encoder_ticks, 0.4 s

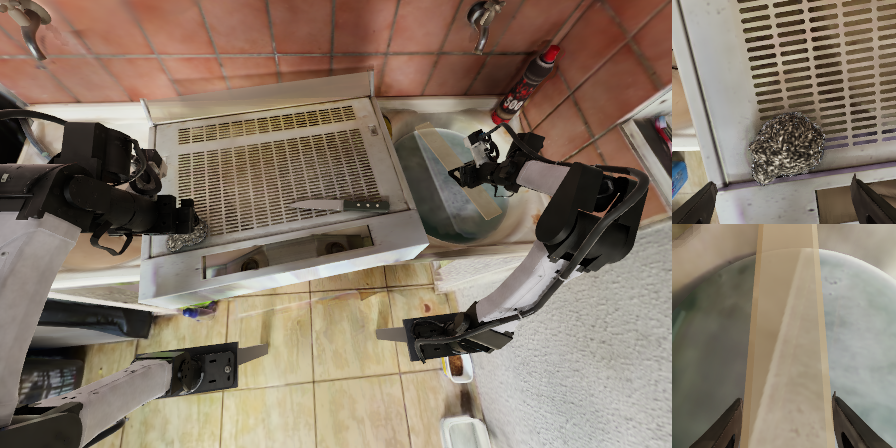R joints -28 121 72 -11 -30 -39, 459 -457 26, 62 24 -74, 34 -94 -2, 58. L joints -6 81 80 -74 0 -2, 285 283 212, 26 -3 -97, -7 -100 1, 92. Camera 47 9 722, 36 -9 -93, -12 -99 5
1734,3424,2870,1919,1712,1607,58,1984,2973,2953,1207,2053,2029,92

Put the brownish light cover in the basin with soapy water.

1727,3450,2882,1958,1694,1612,47,1965,2990,2940,1222,2039,1991,92
